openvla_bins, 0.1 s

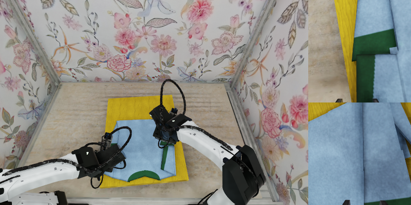R 45 151 853, -9 27 96, 94 35 -1, 28. L -217 239 803, -13 9 99, 97 23 11, 28. Camera 877, 0 -64 -77

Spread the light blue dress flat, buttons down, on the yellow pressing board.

128 129 130 128 128 128 75 128 129 129 128 128 128 77
